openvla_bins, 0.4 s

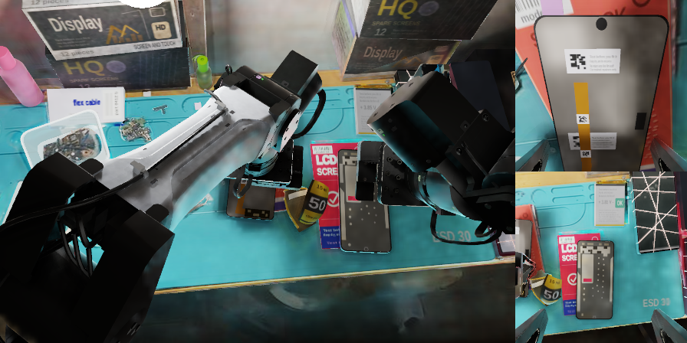R 179 -2 539, -2 -7 100, 100 4 2, 95. L -7 5 673, -5 29 96, 99 10 2, 91. Camera 653, 5 -35 -94

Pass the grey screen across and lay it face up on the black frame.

128 128 128 128 128 128 255 128 128 127 127 128 127 207
